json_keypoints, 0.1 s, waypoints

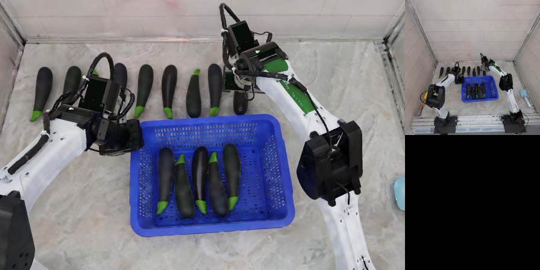R 533 -101 91, 41 -2 -91, 6 100 0, 64. L 356 164 98, 23 -35 -91, -5 93 -37, 13. Camera 0 7 883, 43 0 -90, -1 -100 0
{"right": {"points": [483.0, -98.4, 200.2, 530.0, -142.8, 90.8, 535.3, -59.4, 91.1]}, "left": {"points": [328.3, 205.9, 207.4, 355.1, 179.4, 92.3, 356.9, 148.7, 104.6]}}

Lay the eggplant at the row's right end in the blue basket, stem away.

{"right": {"points": [492.7, -97.8, 152.4, 539.0, -143.1, 43.0, 544.8, -59.4, 43.0]}, "left": {"points": [328.5, 205.5, 208.0, 355.6, 176.6, 93.9, 357.0, 151.6, 103.8]}}
